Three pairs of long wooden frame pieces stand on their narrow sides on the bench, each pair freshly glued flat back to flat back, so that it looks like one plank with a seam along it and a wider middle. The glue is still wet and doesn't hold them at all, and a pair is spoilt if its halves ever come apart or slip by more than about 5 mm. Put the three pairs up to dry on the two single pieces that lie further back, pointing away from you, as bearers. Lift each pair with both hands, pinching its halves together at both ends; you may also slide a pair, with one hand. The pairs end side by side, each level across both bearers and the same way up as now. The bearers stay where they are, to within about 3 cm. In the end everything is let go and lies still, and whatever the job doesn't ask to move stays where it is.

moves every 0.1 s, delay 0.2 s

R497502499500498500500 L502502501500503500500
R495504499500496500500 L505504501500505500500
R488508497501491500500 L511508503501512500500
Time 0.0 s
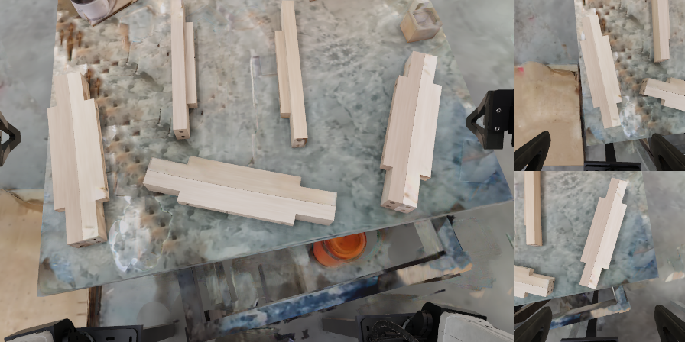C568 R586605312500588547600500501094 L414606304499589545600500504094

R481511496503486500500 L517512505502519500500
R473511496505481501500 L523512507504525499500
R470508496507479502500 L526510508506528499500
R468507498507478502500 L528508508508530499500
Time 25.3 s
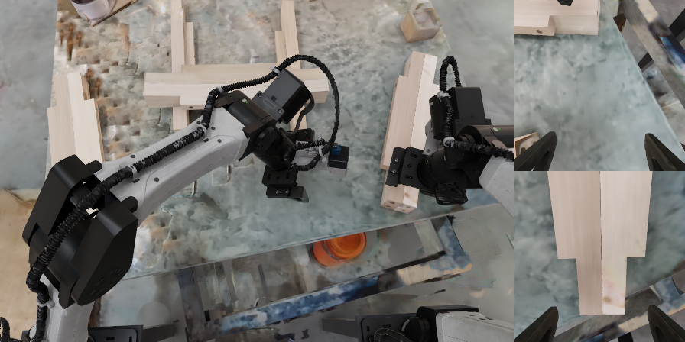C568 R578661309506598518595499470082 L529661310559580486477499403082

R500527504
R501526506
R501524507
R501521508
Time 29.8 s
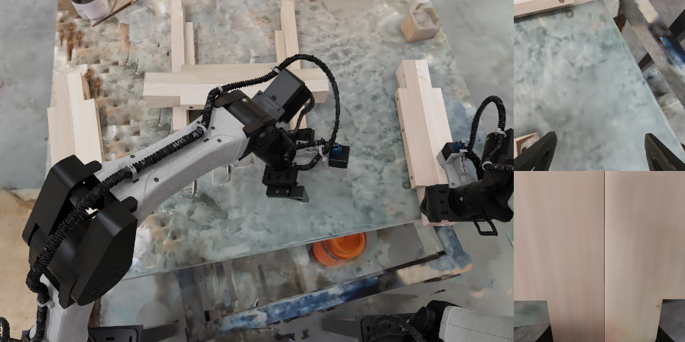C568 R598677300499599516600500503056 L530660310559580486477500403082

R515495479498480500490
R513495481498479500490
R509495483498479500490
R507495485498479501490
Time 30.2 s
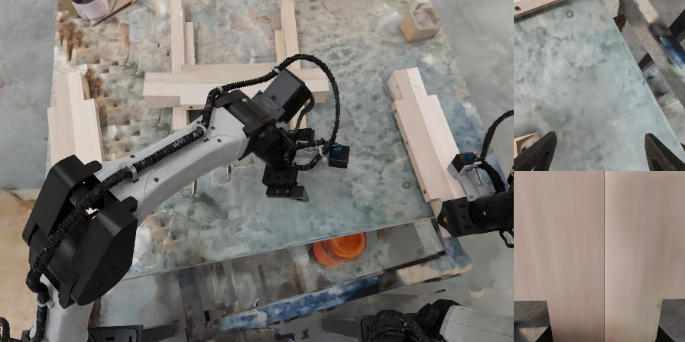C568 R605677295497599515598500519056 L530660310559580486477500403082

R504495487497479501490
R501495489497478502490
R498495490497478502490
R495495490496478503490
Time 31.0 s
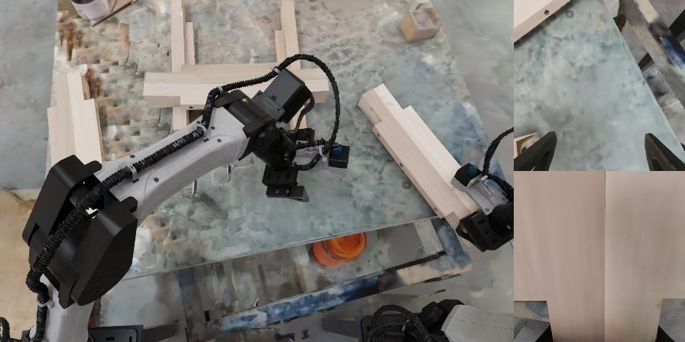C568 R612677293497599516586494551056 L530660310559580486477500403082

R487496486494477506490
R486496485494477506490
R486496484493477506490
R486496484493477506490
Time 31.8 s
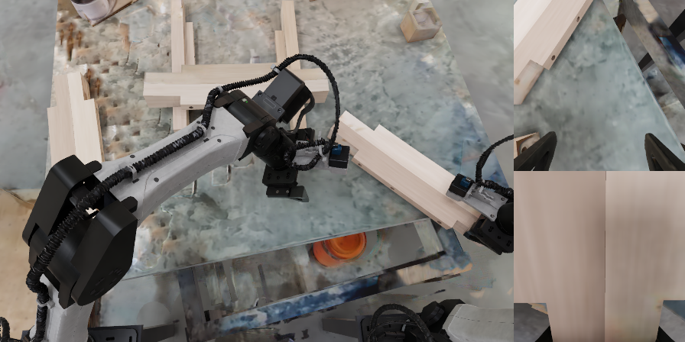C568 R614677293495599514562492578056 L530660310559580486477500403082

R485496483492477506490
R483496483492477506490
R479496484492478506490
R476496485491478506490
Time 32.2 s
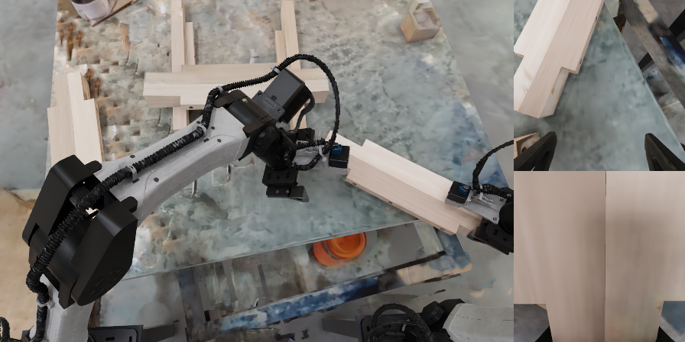C568 R615677293493599513548492588056 L530660310559580486477500403082

R472496487491480506490
R469496489491482506490
R469496489491485506490
R472496487491489507490
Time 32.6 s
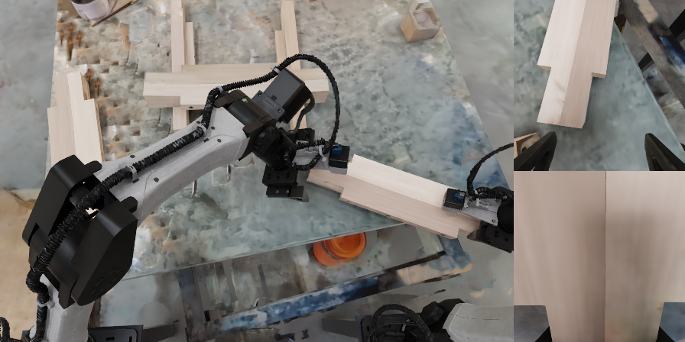C568 R613677293493599511533492594056 L530660310559580486477500403082

R473497486491492507490
R473496486492494507490
R473496487492495507490
R474496487492496507490
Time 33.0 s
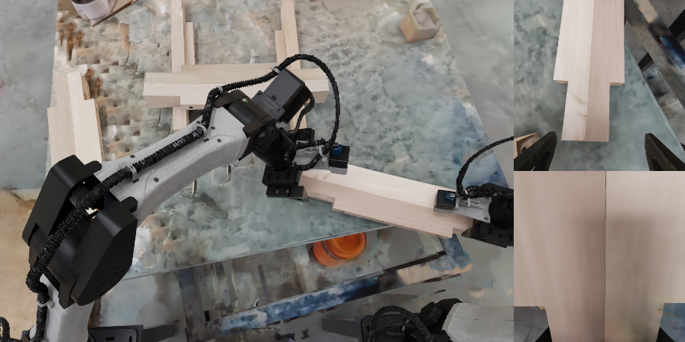C568 R610677295492599509525493597056 L530660310559580486477500403082

R475496486492497507490
R476496486492498507490
R477496485493499507490
R478496485493499507490
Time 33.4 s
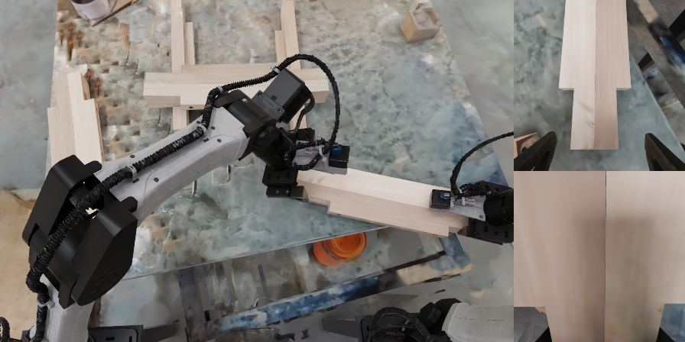C568 R608677296492599508521493598056 L530660310559580486477500403082

R480496484493500507490
R480496484493500507490
R480496484493500507490
R480496484493500507490
R481496485493500507490
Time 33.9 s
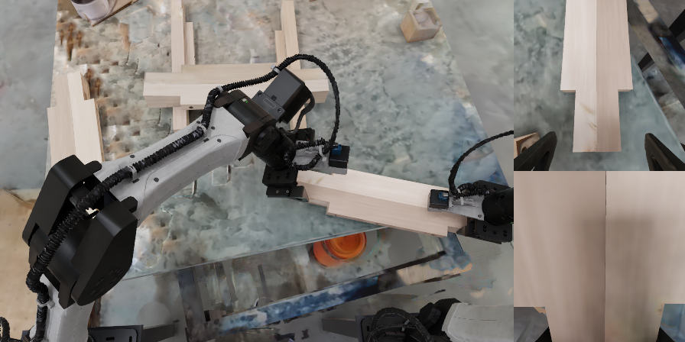C568 R607677296492599508520494598056 L530660310559580486477500403082

R483496486494500506490
R487496488496501506490
R491496492497501505490
R493496495499501504490
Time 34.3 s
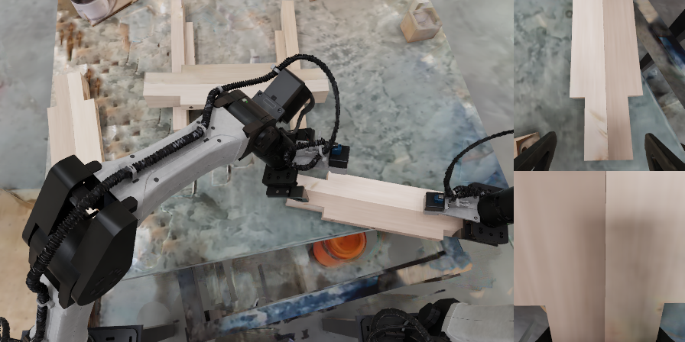C568 R604677293490599503519499598056 L530660310559580486477500403082

R495497498500501503490
R497497501
R498498503
R499499503
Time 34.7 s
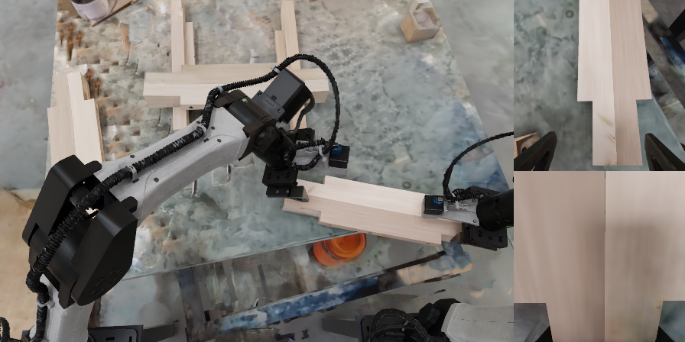C568 R603676291488599500519502598056 L530660310559580486477500403082

R499499504
R499499504
R500499504
R501499503
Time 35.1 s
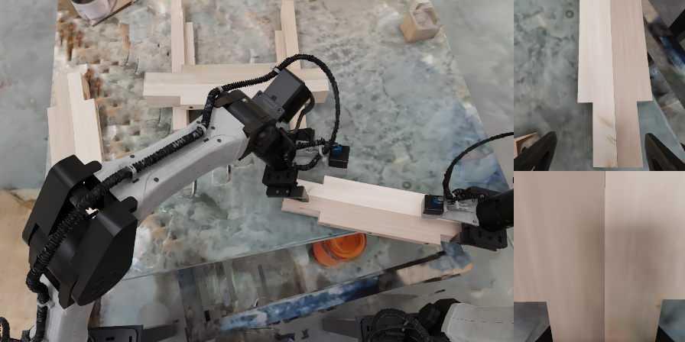C568 R602676291486599500520502598056 L530660310559580486477500403082

R501499503
R501499503 L498502495
R502499502 L496504491500499501500
R502499502 L494514486499498501500
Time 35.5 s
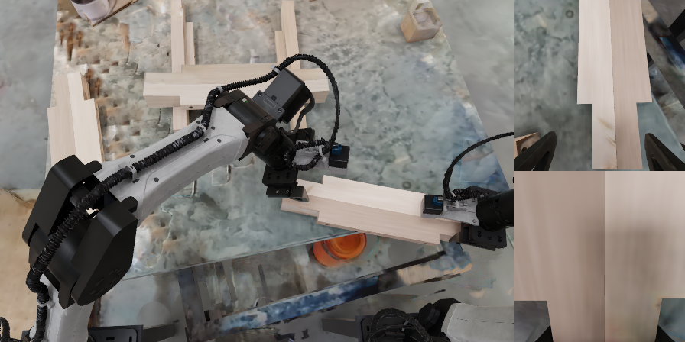C568 R602676291486599501520502598056 L530660310559580486477500403082

R502499502 L494521484
R502499502 L498526491
R502499502 L501526499503498498500
R503499502 L504521504504498497500
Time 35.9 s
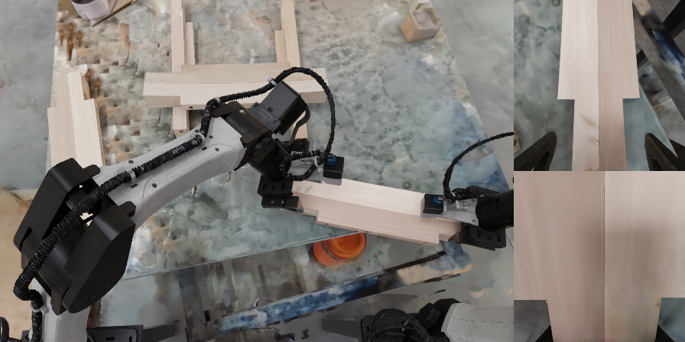C568 R601676291485599501520502598056 L527665305556581483478495403082

R503499501 L504520505504498498500
R503499501 L503520504503499498500
R502500502 L502521502
R502499502 L500524500
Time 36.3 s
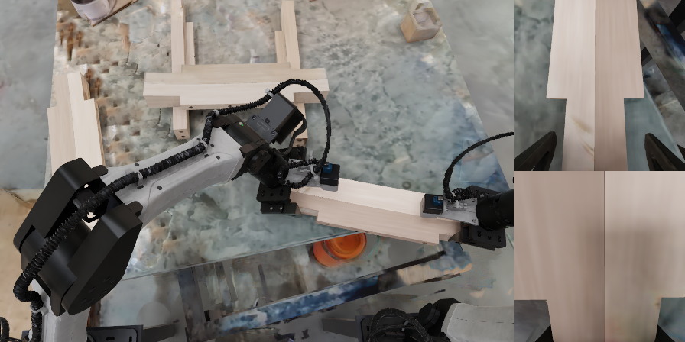C568 R601676291485599501520502598056 L527669305558580485479497402082

R502499501 L500525500
R503500501 L500524500
R502500500 L499526499
L498529498
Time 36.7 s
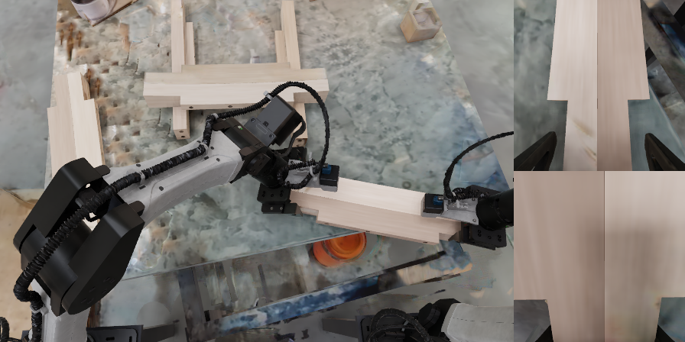C568 R602676292485599502520501598056 L528670305560579487479500402082

L498530497499499502500
L498529498498499503500
L498527498498499503500
L498526498498499503500
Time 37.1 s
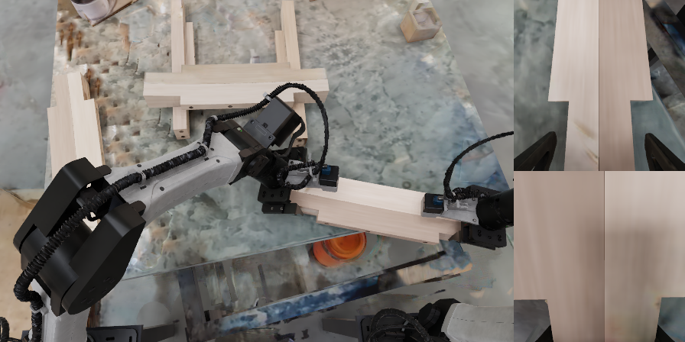C568 R602676292485599502520501598056 L528671306560579488479501402082

L498525498498499503500
L498524498498499503500
L497522497498499503500
L498515497499500502462
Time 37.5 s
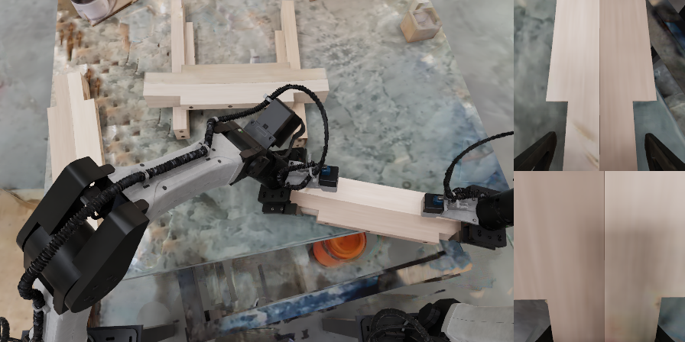C568 R602676292485599502520501598056 L528673306560579488479500402082

L499505499500500500462
L501499501501500499479
L501499499500501499489
L501499499500501499489
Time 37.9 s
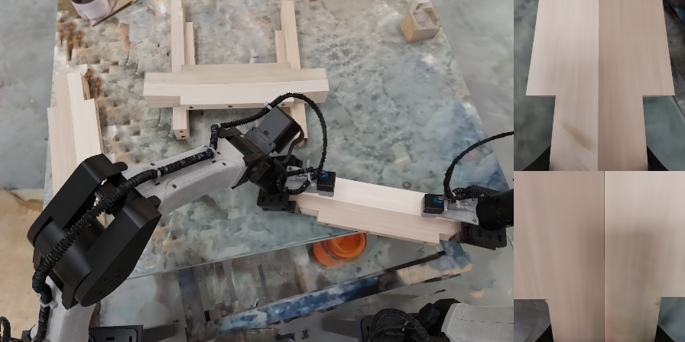C568 R602676292485599502519501598056 L527678305558580487480499402056

L501499499500501499489
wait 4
R501497501 L500495499
R501493501 L500491499
R499482501500500501490 L498480499500499500490
R496471502500499502490 L495469499
R484461506500497503490 L483457501500497502490
R472455510501496504490 L470445504501495503490
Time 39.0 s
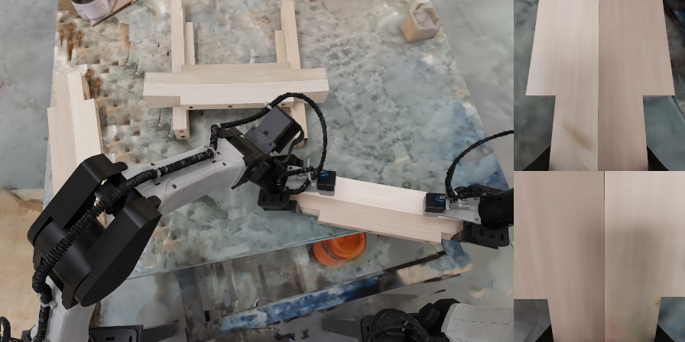C568 R602674292487599501519501598056 L528677305559579487480499402056

R459462513500496505490 L457450505501495504490
R451474513500496506490 L450460503500495504490
R454486510498496506490 L453472499498496504490
R454493509497496506490 L454479499498496504490
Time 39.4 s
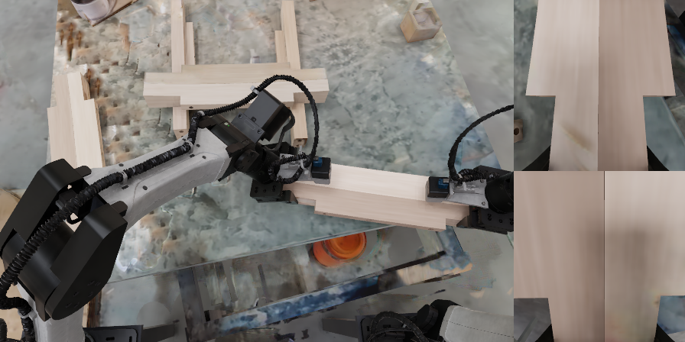C568 R597661297488599503516499599056 L523666308561578491484502401056

R455493512498496505490 L454481500498496503490
R457494513499496505490 L456481501499496502490
R455495514499496505490 L454482501499496502490
R454498515498495505490 L453483501498496502490
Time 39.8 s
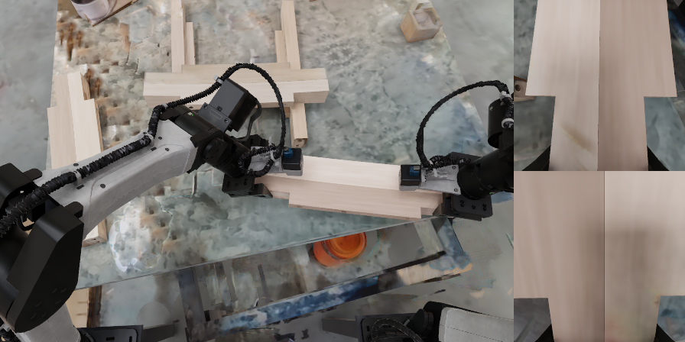C568 R585659301488599502513499599056 L510664310560580493487501401056

R456499515498495505490 L455485500498495502490
R455500516498495505490 L454485501498495502490
R454500517499494505490 L454485501499495502490
R456500517499495505490 L456485502499495502490
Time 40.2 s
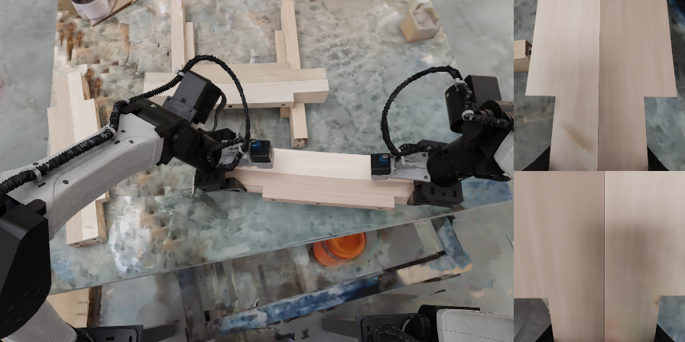C568 R572657306488599501509500600056 L497662312561579495491500400056

R455500518499494505490 L454485502499495502490
R453501519499494505490 L453485503499495502490
R456501518500494505490 L456485502500495502490
R454502518500494505490 L455486501500495502490
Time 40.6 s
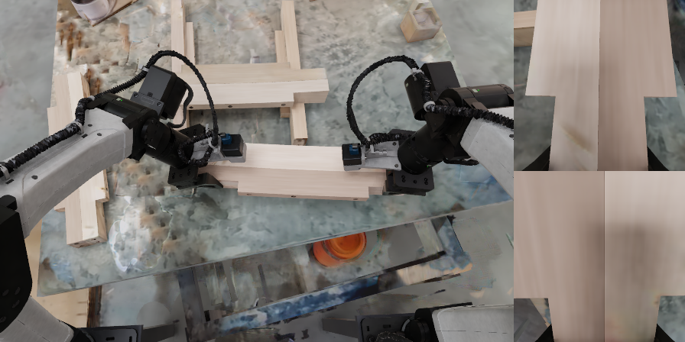C568 R560657311488599500505501600056 L485662315561579497495500400056

R455502517500494505490 L456485501500495502490
R456502518500494505490 L457485502500495502490
R467502513500495505490 L468485499500496502490
R472502510499496505490 L473485498500496502490
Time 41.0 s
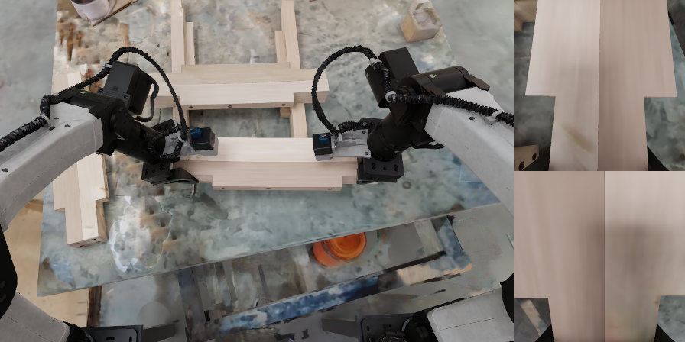C568 R550657316488599500502501600056 L474662317561579499498500400056

R474502509499496504490 L475485498499497502490
R473502510499495504490 L474485498499496502490
R474502509499496504490 L475485498499497502490
R478502507499496504490 L480485497499497502490
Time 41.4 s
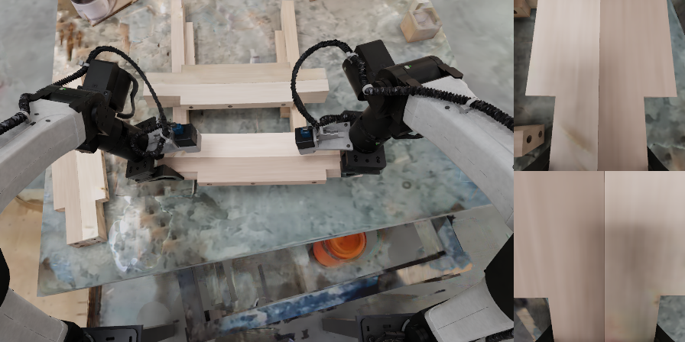C568 R542657319488599500499500600056 L467662318561580500501500400056

R481502506499497504490 L482485497
R484502504499497504490 L485485497
R484502505500497504490 L485485497
R483502505500497504490 L485485498
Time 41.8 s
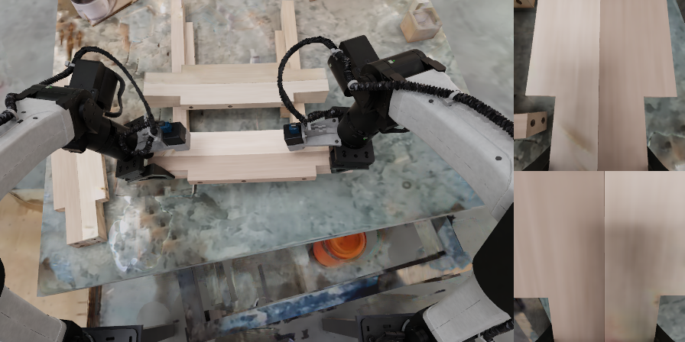C568 R539657320488599499498501600056 L464662318561579501502500400056

R482502507500497504490 L483485498
R483502507500497504490 L484485499500498502490
R486502506500497504490 L487485499
R488502505500497504490 L490485498
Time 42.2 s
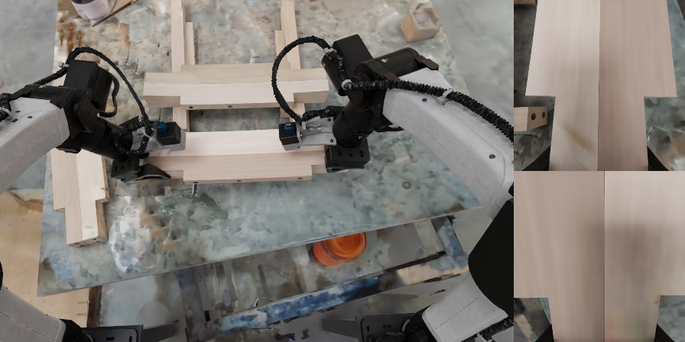C568 R537657321488599499497501600056 L462662318561579501503499400056

R489502504500498504490 L491485498
R489502504500498504490 L491485498
R490502504500497504490 L491485498
R492503504500497504490 L493487498
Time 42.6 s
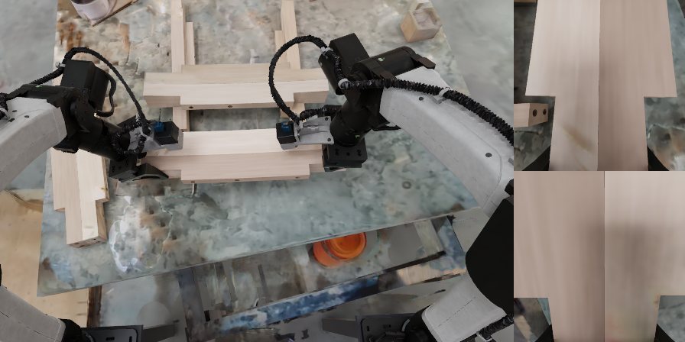C568 R536657321488599499497501600056 L461661318561580501503499400056

R495503504500498503490 L496490498
R497503503 L500493499
R499503503 L502496501
R500502503 L503496502
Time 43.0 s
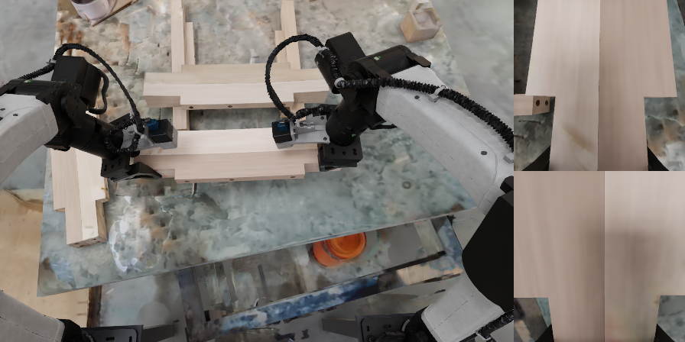C568 R534657321484599498496502600056 L458659318558581501504498400056

R500501503 L504496502
R501501502 L504496502
R501501502 L504497502
R501501501 L504497502
R501501501 L504497502
R501501501 L504497502
R501501501 L504497502
R501501501 L503497502
L503497501
L503498501
L503498501
L503498501
L503498501
L503498501
L503498500
R501502501 L503499502
R501503503 L502500504
R500505508 L502503509
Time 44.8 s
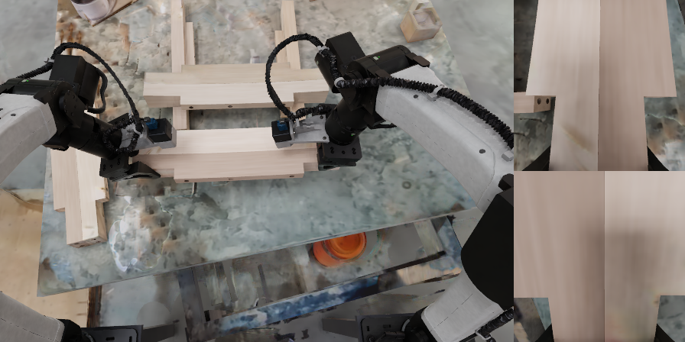C568 R534657322483599498496501600056 L458659318558582502505499400056

R500508512 L502506514
R500512516 L501510519
R501516517498501498490 L502516521498502498490
R502514510498502497490 L503516516498502497490
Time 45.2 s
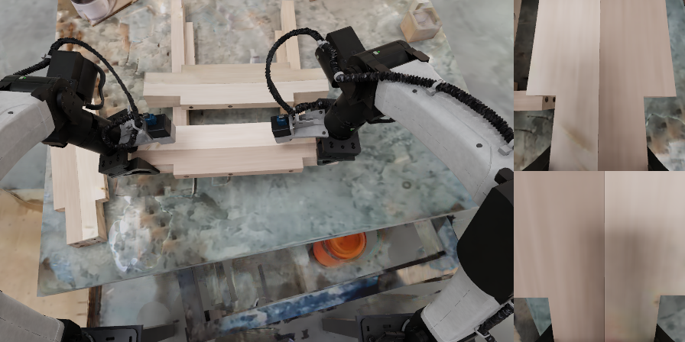C568 R533657326482598500494499600056 L457658321557582504506501400056

R502513508498502497490 L504515514498502497490
R503510508499502497490 L503514512498502497490
R503509507499502497490 L504512511498502497490
R503509506498502497490 L504513510498502497490
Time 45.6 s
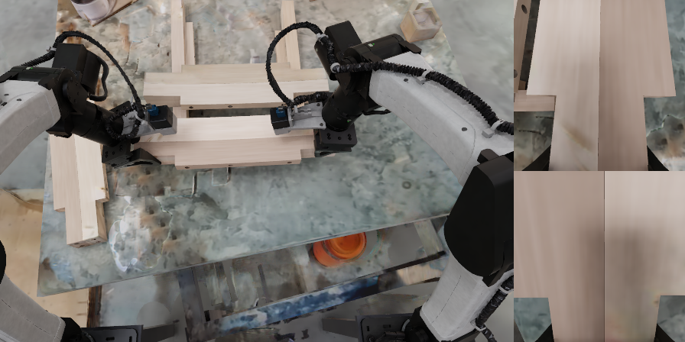C568 R533660331481598499494499600056 L457660325557582504506501400056

R503509504498502497490 L504513508497502497490
R503509504498502497490 L504513508497502497490
R504509503498502497490 L504514507497502497490
R504509503497502496490 L504514507497502497490
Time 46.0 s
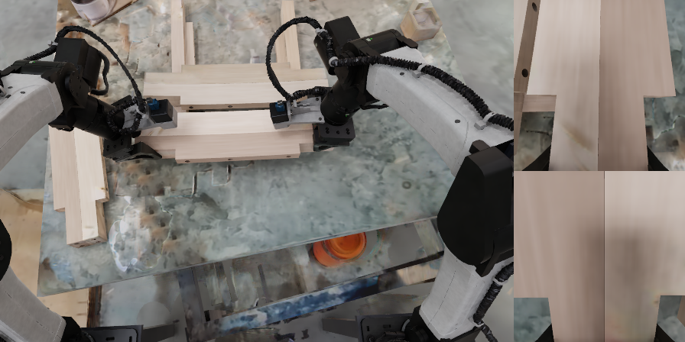C568 R532661334481598500494499600056 L457661329557582505506501400056

R503509502497502496490 L504514506497502497490
R503508501497502496490 L504513505497502497490
R505508498497503496490 L505513503497502497490
R505507497497503496490 L505512502497502497490
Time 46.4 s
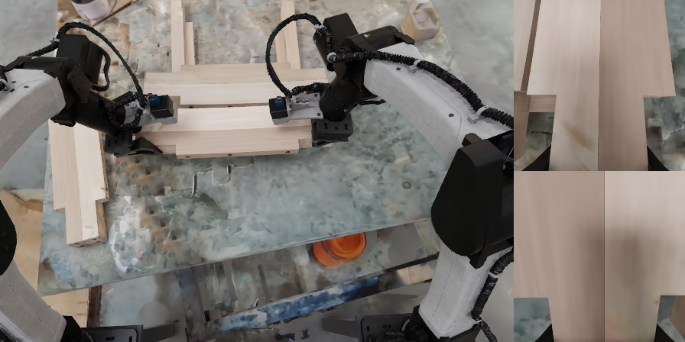C568 R532662337481598500494498600056 L457662331557582505506502400056

R505507496497503496490 L505512501497502497490
R505506495497502496490 L505512500496502497490
R505506495497503496490 L505511500496502497490
R505506495497503496490 L505511500497502497490
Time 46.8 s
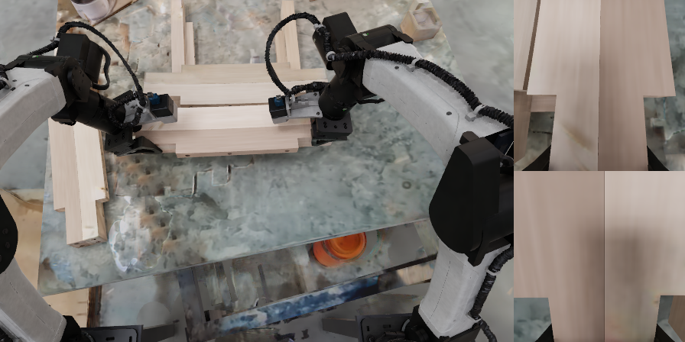C568 R532662337481598501494498600056 L457662332557582505506502400056

R505506494497503496490 L505511500497502497490
R505506494497502497490 L504510498497502497490
R504504495497502497490 L503507498497501498490
R503503495498501498490 L502503498
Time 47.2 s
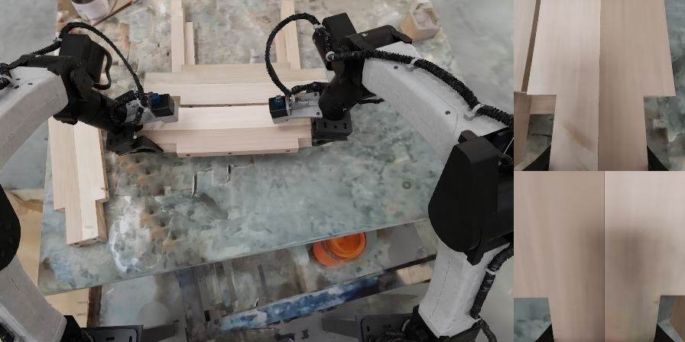C568 R533663337482598500495499600056 L457664333558581504505501400056

R502502496 L501501498
R501501497 L500500498
R501501497 L500500498
R501501497 L500500498
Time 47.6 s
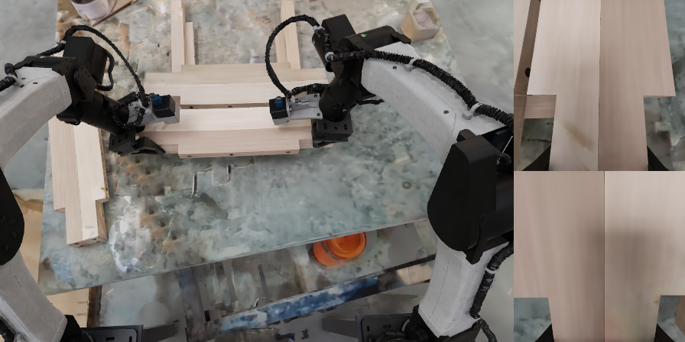C568 R533664337483599499496500600056 L458665333559581503505500400056

R501501497 L500500498
R501501497 L500500498
R501501497 L500500498
R501501497 L500500498
R501501497
R501501498
R501501498
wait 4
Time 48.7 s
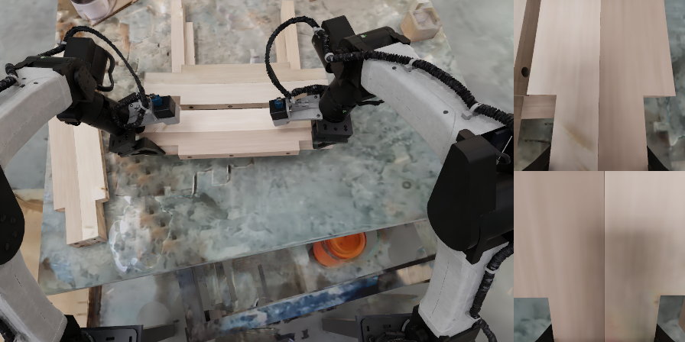C568 R533664336483599498496501600056 L458665332559581502505499400056

hold
R501499501 L500498501
R500499502 L500498503
R500499505 L500498506
R500499508 L500498509
R500498512 L500498512
R500498516 L500499515
R499500518 L500500516
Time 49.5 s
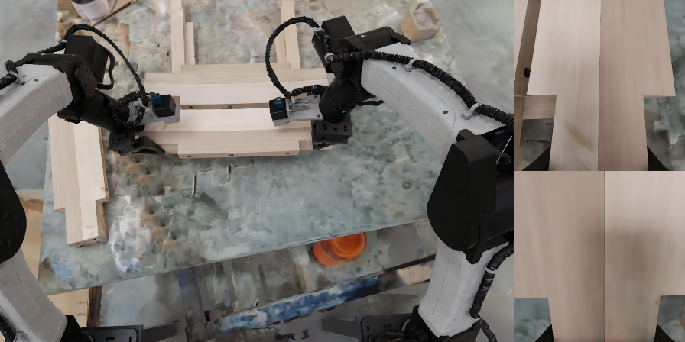C568 R533664336483599498497501600056 L458665333559581501504499400056

R500501517 L500502515
R501501517 L500502515
R501500518 L500501516
R501500522 L500501519
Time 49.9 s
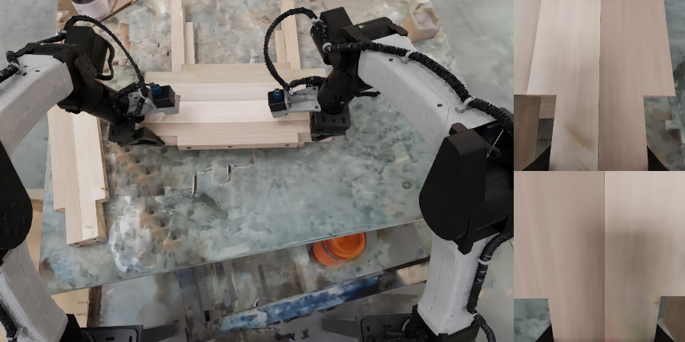C568 R533663340484599498497502600056 L457664337559581501503498400056

R500500525 L499501523
R500501528 L499501525
R500501529 L499501526
R499501529 L499501526
